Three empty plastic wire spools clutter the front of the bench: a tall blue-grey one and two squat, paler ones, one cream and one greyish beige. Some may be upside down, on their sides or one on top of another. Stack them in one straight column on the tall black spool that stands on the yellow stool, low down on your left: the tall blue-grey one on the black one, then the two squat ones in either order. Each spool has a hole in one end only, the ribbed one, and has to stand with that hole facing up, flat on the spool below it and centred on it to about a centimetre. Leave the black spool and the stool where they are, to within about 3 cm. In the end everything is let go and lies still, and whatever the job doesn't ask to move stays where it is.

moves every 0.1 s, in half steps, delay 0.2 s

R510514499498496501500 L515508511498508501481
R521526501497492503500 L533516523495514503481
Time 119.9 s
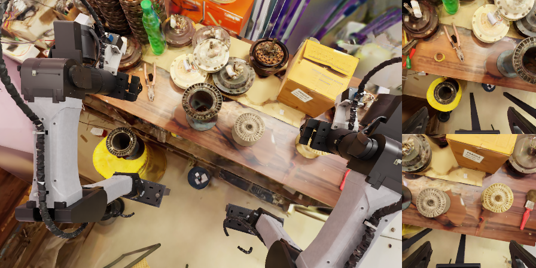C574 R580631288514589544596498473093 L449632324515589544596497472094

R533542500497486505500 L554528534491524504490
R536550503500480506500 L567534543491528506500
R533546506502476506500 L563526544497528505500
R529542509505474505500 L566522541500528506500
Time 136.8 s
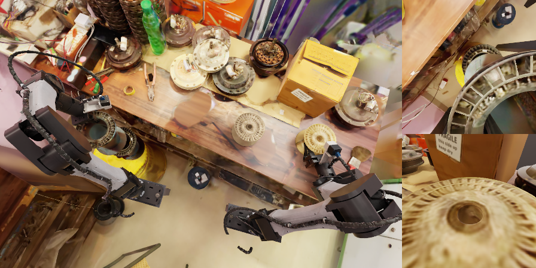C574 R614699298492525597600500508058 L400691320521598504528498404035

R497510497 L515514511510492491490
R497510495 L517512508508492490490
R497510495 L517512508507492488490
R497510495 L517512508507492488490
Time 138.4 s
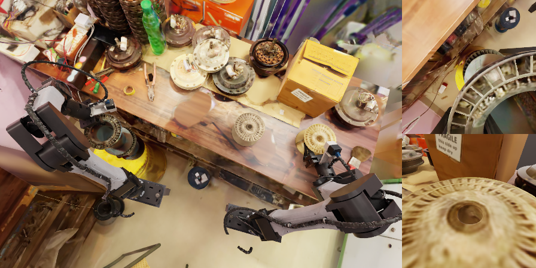C574 R614699298492525597600500508058 L402699322525597507532499405035

R497510495 L498490501
R497510497 L498490501
R497510497 L498492501
R497510495 L500496500
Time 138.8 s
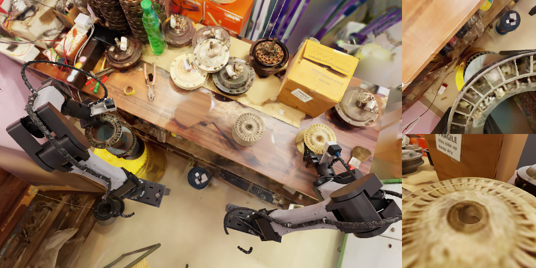C574 R614699298492525597600500508058 L402698322525596508532500405035

R497510495
R497512495
R497510495
R497512495
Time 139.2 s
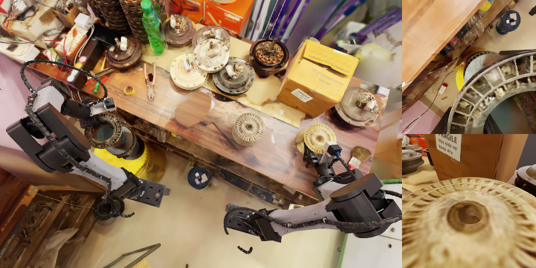C574 R614699298492525597600500508058 L403698322525596508532500405035

R497512495
R497510497 L499510504
R497512495 L502522506501502502490
R497510495 L501522504
R497510495 L501530504
R497512495 L504536501
R497510497 L506542498
R497510495 L506544498
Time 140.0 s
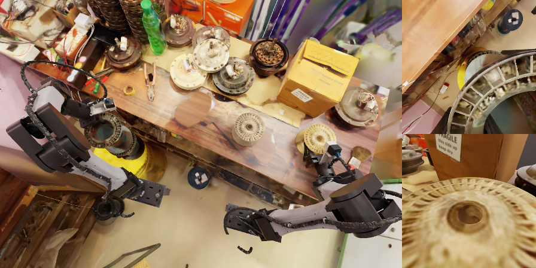C574 R614699298492525597600500508058 L402699323524597510532501405035

R497510495 L504540499
R497510495 L504542499
R497510495 L505544497
R497510497 L507546496
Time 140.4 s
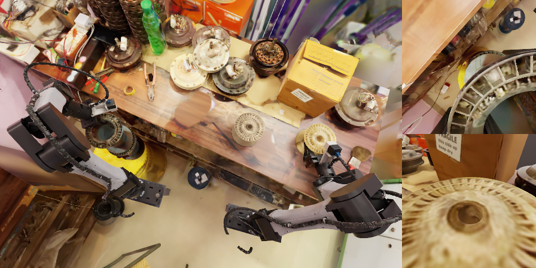C574 R614699298492525597600500508058 L402700323523597511532503405035

R497510497 L507542494
R497510497 L507536494
R497510495 L505532495
R497510495 L505532495
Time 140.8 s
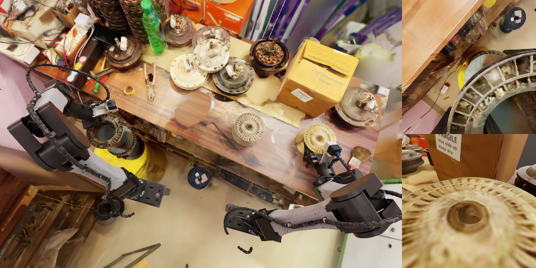C574 R614699298492525597600500508058 L402702323523597510532503405035

R497512495 L507532494
R497510497 L507532494
R497510497 L507526494
R497510495 L503516497
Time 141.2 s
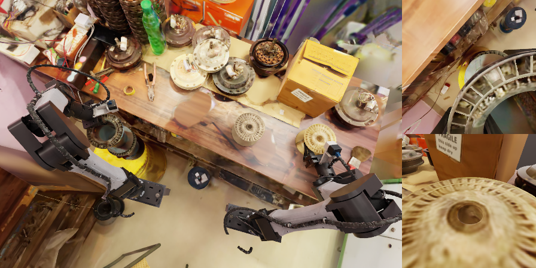C574 R614699298492525597600500508058 L402704323524597510532502405035

R497510495 L501510498
R497512495 L501510498
R497510495 L501510498
R497510495 L501510498
R497510495 L501510498
R497510497 L500510500
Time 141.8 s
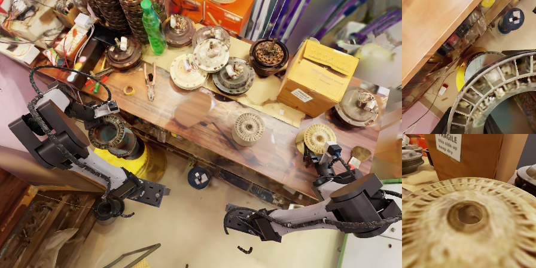C574 R614699298492525597600500508058 L403704323524597509532501405035

R497510497 L500510500
R497510495 L500508500
R497510495 L500508500
R497510497 L500508500
R497510495 L500508500
R497510497 L500508500501500502528
R497510495 L499508498501500502528
R497510495 L499508498501500502524
R497510495 L493494504
R497510497 L489488507
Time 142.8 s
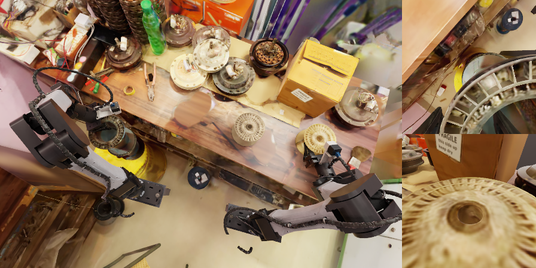C574 R614699298492525597600500508058 L404707321525596507532498405061

R497510497 L491488506
R497510497 L491488504
R497510495 L491488504
R497510495 L493488504
R497510495 L493488506
R497510497 L495490503
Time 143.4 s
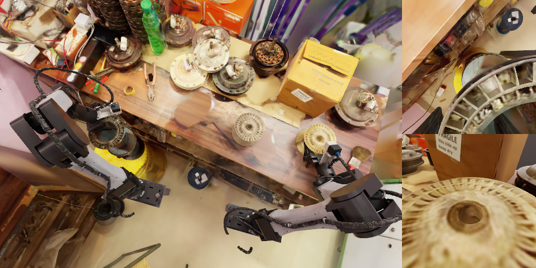C574 R614699298492525597600500508058 L404707322525597508532499405061

R497510497 L496492501
R497510497
R497510495
R497510495 L503502497
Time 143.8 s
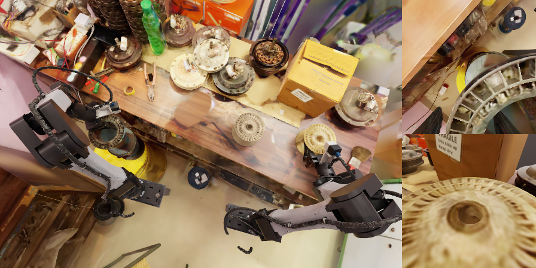C574 R614699298492525597600500508058 L403706323523597509532501405061

R497512495 L503502497
R497512495 L503502497
R497510495 L501502498
R497510495
R497510495
R497506497 L501498498
R497500497 L499492498
R497490497 L497484497
R497478497 L493478498
R497470497 L492470500
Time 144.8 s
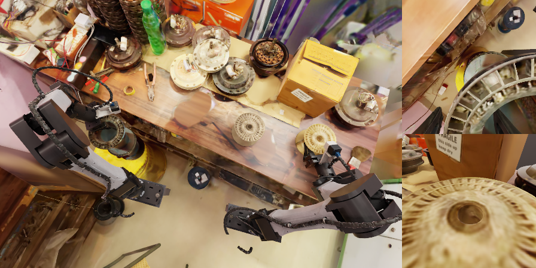C574 R614699298493526596600500508058 L403705322524597508532500405061

R498462499 L489470499
R498452501 L488470495
R497442503504496501490 L490472492
R495424503508496500490 L490472492
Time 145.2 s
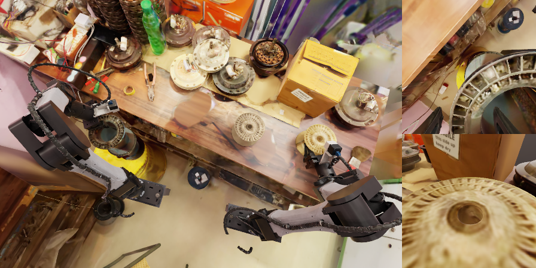C574 R614699297495530595600501505058 L403701323523597509532501405061

R493406506512494497490 L490472494
R489386505515492494490 L488468495
R485376506515490496490 L488466493
R475376507516488498490 L485458491
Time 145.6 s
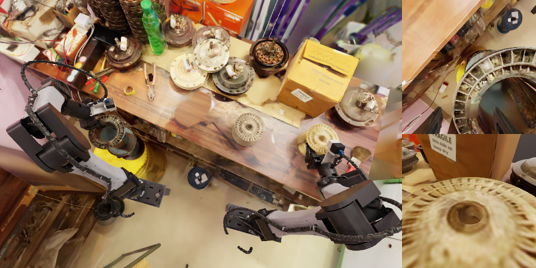C574 R614693296497534594600502502058 L402697322524597509533500406061

R469380508514486498490 L485452491
R452394529515478500490 L483452490499492498532
R438404549515470502490 L480452487499484498532
R445416551517470502490 L484464486499484496517
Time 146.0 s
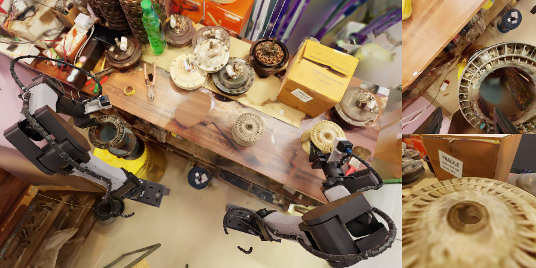C574 R610682296496534594600503503058 L399691322523597510533501406076

R444420554517470502490 L482466488499476496500
R442416556517468502490 L481466490500470494500
R436412564519466501490 L478464493500466494500
R430408564521464501490 L476460494503464495500
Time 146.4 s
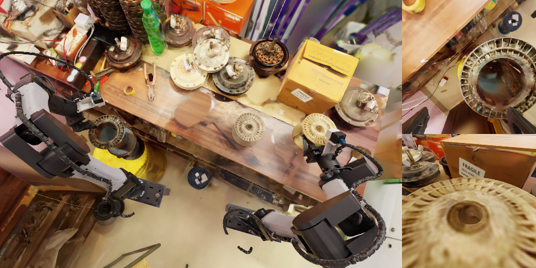C574 R600680303483536592599507515058 L396685320522597511543500409093

R426410558519466503490 L478458495504462493500
R424410557519466503490 L482458494504462493500
R421406554519466503490 L482456494506460490500
R420404552520466505490 L482456494506460490500
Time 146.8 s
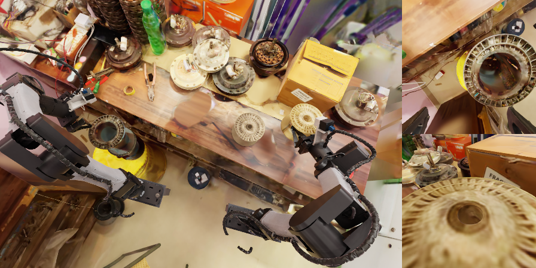C574 R589678311469536588595510530058 L392680318520597514558500418093

R419406548520466505490 L482458494506460490500
R416406544520466507490 L484458494506462492500
R411406540518464508490 L488456493508462492500
R409406538519464510490 L488456493508462492500
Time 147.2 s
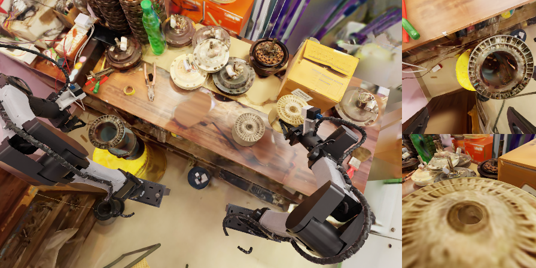C574 R577674318456536582590512543058 L388674317519596518572499431093

R407404532519464510490 L490454494508460492500
R404404529517464510490 L495456495508460492500
R403406523518464512490 L497458495508460492500
R430410518519472510490 L498468499509472494500
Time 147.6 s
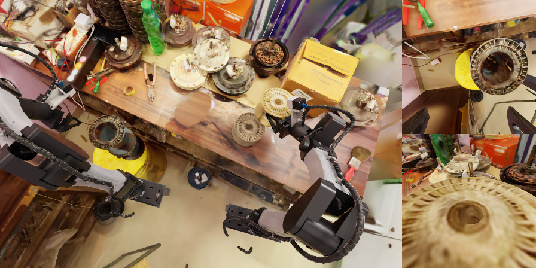C574 R563671322444537574582515555058 L387668315517596523584498445093

R429410512518472512490 L498468499509472494500
R422408512518470512490 L498466499509470494500
R404402512518466514490 L497460497509464494500
R422406510520472513490 L496466501509472496500
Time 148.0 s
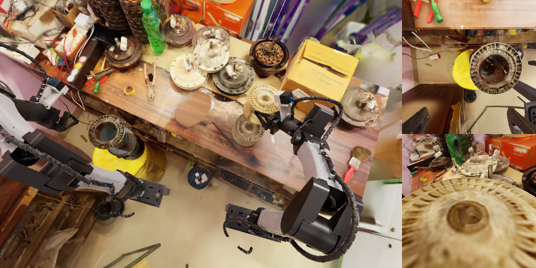C574 R553669324436537567576518563058 L387664313515596525591496458093

R425410515518472512490 L498464499511470495500
R423408522519472511490 L497466497511468495500
R412406529519468511490 L497462495511464495500
R409422538517470510490 L498458494511464495500
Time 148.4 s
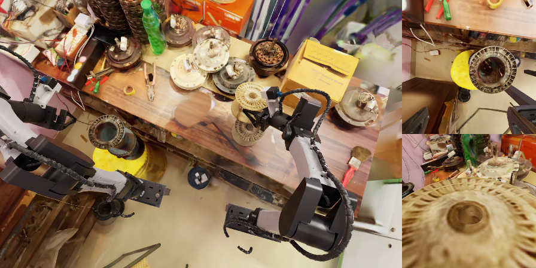C574 R541666326429536560568518571058 L387660311512595529596496472093

R413436545515472509490 L498458494511462493500
R414440549515474509490 L497458495513462493500
R437438537515480509490 L496470499511472495500
R437436535517482510490 L498470499511472495500
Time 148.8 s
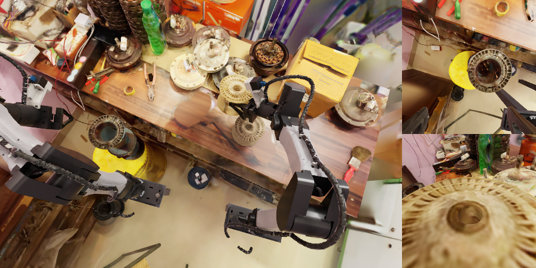C574 R528664331422537550559517579058 L388654308509594532599494489093

R430436535517482510490 L498468499511472495500
R412436541517478510490 L497464497513466495500
R425434536519480511490 L496468499514474496500
R426430534521482511490 L497472503512478497500
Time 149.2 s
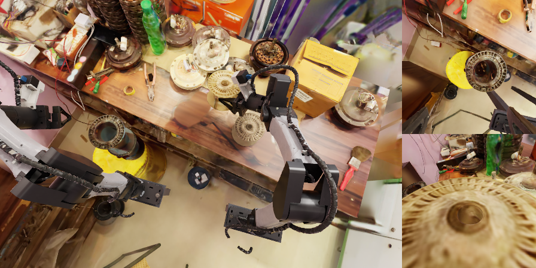C574 R518665336419538545554517583058 L388651306506594535600492503093

R423430530521482511490 L495476503512480497500
R408430536521478511490 L495478503512480497500
R421430529522480513490 L493480504510484497500
R422432524520482513490 L494484508510490499500
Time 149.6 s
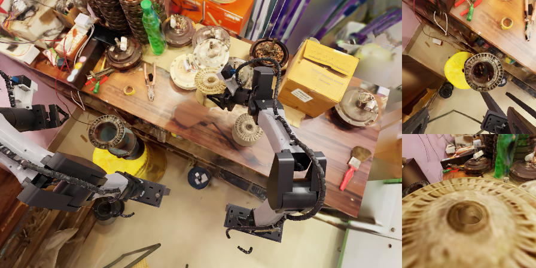C574 R507666340417540540549515586058 L389648305504593537599490513093

R419434521518482514490 L492488510508496500500
R403432525520480515490 L490490511509498502500
R416430520520480515490 L490492511509498502500
R417432513519482516490 L490492511509498502500
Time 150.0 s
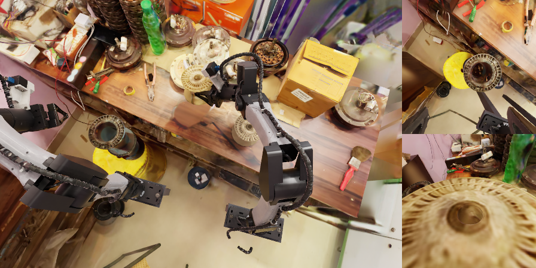C574 R496667342415540535543513589058 L389647305504593537598489517093

R415430514519482516490 L490492511507498502500
R403432515519480518490 L490492511507500504500
R416430509519482518490 L492494508
R415434506517482518490 L493498504
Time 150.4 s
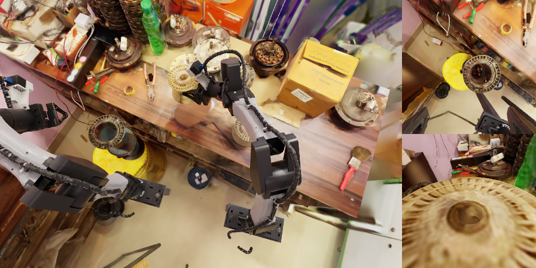C574 R485668344414541530538512592058 L389646305504592540598489517093

R415432506519482518490
R401430507520482520490
R414428502518482520490
R414430495518482520490
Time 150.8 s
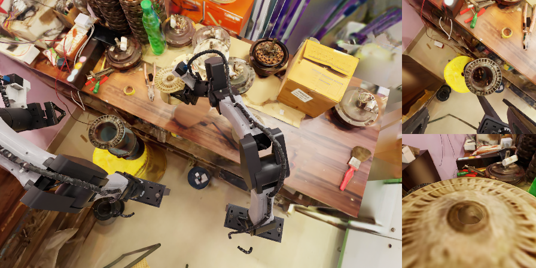C574 R473670343413541526532510594058 L388646306502591542598489518093

R412428496518482520490
R401430494518482520490
R414428493518482522490
R414430485516482523490
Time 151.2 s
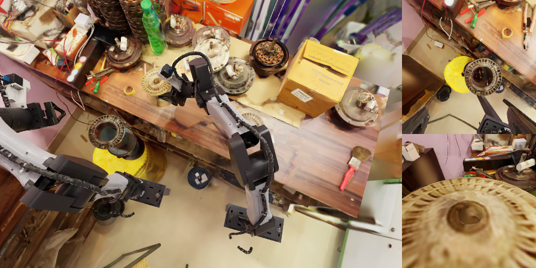C574 R462672342411541521527509596058 L388646306502591542598489518093

R414430487516484523490
R403428486516482523490
R414426487516484523490
R412428479514482523490
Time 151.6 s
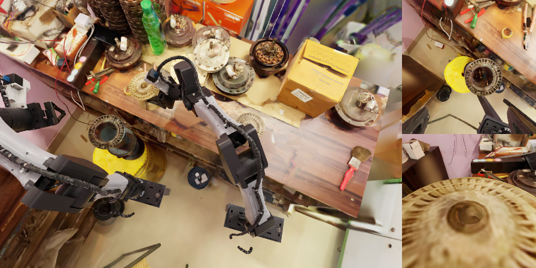C574 R450674339411541517522507597058 L388646306502591542598490517093

R413430477514482523490
R405430475515482525490
R420430477512484524490
R418430470513484526490
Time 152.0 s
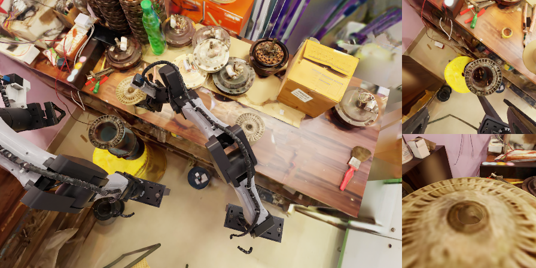C574 R439676335410541513517505598058 L388646306502591542598490517093

R416428470513484526490
R407428466513482526490
R418424472511484526490
R420426463511482526490
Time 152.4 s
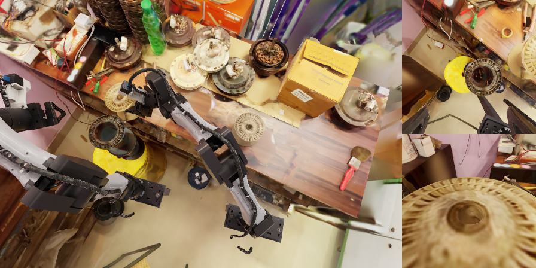C574 R429678330409541509512504599058 L388646306502591542598490517093

R421430458509482527490
R414432454509482527490
R425430459509484527490
R429432450509482527490
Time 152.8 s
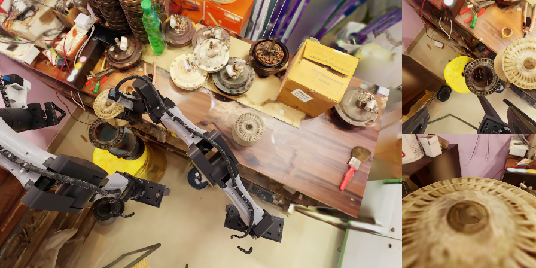C574 R419680324409541505507504600058 L388646306502591542598490517093

R434434445509480529490
R434434445508480529490
R440448445508480529490
R448460451505482528490
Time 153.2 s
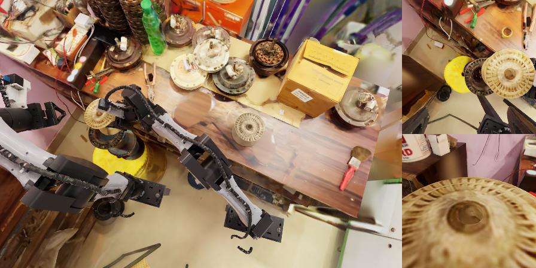C574 R412683316409540500501503600058 L388646306502591542598490517093

R460456467505486528490
R472462480505488526490
R479462489504490524490
R480462493504490524490
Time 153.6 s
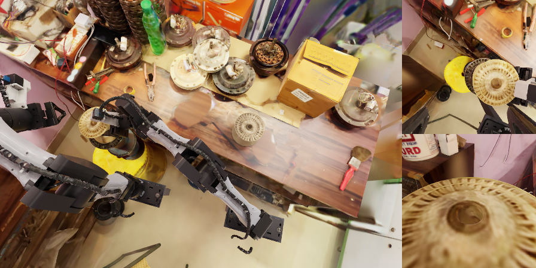C574 R407687310408539497498502600058 L388646306502591542598490517093

R481460490504490524490
R481458490504490524490
R481454490505490526490
R481458490502490524490
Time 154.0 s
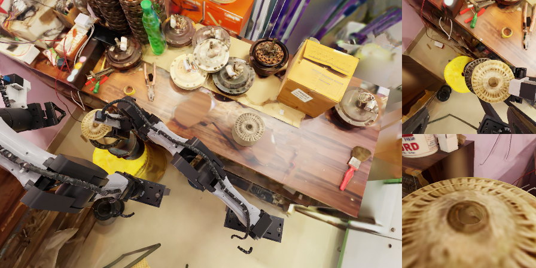C574 R407690311408539497498502600058 L388646306502591542598490517093

R481464490502490522490
R483466490499490521490
R484464488499490519490
R486464487498490517490
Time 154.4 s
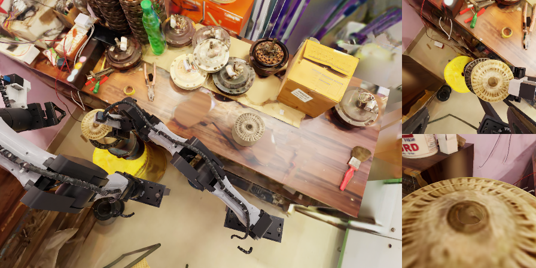C574 R407691311407536498498499600058 L388646306503591541598489517093

R486464487498490517490
R486464487498490517490
R486464487498490517490
R488464487498490515490
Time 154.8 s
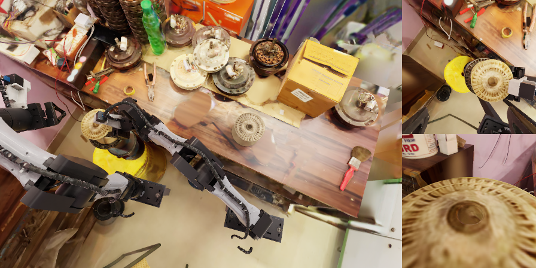C574 R406691311407536498498499600058 L388646306503591541598489517093

R489464488500490515490
R489464490501492512490
R492470494503494510490
R493476498504496507490
